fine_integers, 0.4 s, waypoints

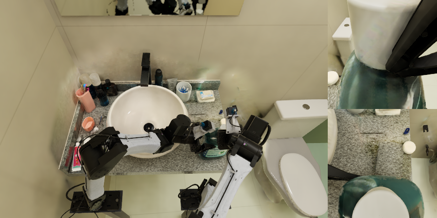R 200 -293 224, 63 3 -78, 4 -100 0, 41. L 210 -255 161, 6 -94 -33, -100 -7 2, 70. Camera -144 -37 940, 55 -2 -84, -2 -100 1
19959,-29290,22444,-29440,-589,-10428,4074,20974,-25505,16067,15174,-14011,10584,7012

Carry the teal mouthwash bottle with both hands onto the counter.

21118,-29360,22511,-29133,-1120,-10912,2990,21845,-25770,15956,15188,-13511,11106,2927
